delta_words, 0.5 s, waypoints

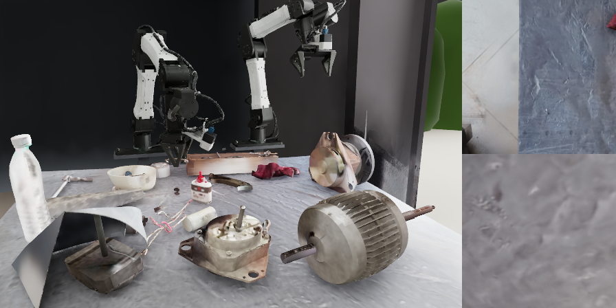R -151 296 1041, 2 100 3, -25 4 -97, 37. L 283 59 1279, 11 90 -43, -96 -1 -27, 94. Camera 369, 0 26 97, 100 0 0

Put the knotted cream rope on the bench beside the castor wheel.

R left 3 down 60 near 11 tipnear 1 cw 2 tipleft 2 close 14 L tipaway 0
